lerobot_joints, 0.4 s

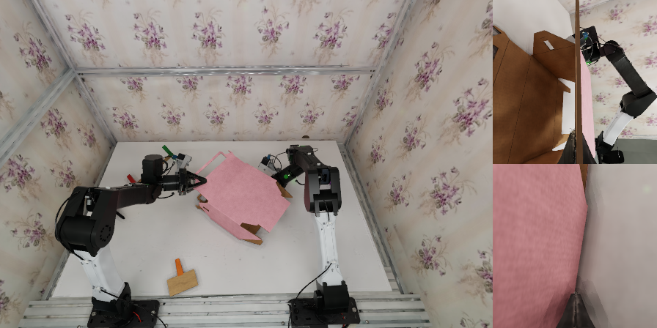R joints 3 149 121 -70 -47 -53, 456 -155 14, -14 72 -68, 76 -37 -54, 0. L joints -9 109 58 20 65 -47, 402 89 146, 22 -95 -23, -19 -27 94, 3. Camera -141 -57 885, 65 -1 -76, -1 -100 1
{"right_j1.pos": 3.0, "right_j2.pos": 149.1, "right_j3.pos": 120.6, "right_j4.pos": -70.0, "right_j5.pos": -47.3, "right_j6.pos": -53.3, "right_grip.pos": 0, "left_j1.pos": -8.8, "left_j2.pos": 109.0, "left_j3.pos": 57.7, "left_j4.pos": 19.5, "left_j5.pos": 64.9, "left_j6.pos": -46.8, "left_grip.pos": 3}

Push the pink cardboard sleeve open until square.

{"right_j1.pos": 2.8, "right_j2.pos": 148.7, "right_j3.pos": 120.8, "right_j4.pos": -69.6, "right_j5.pos": -47.4, "right_j6.pos": -52.9, "right_grip.pos": 0, "left_j1.pos": -8.9, "left_j2.pos": 109.1, "left_j3.pos": 57.8, "left_j4.pos": 19.7, "left_j5.pos": 64.6, "left_j6.pos": -46.8, "left_grip.pos": 0}
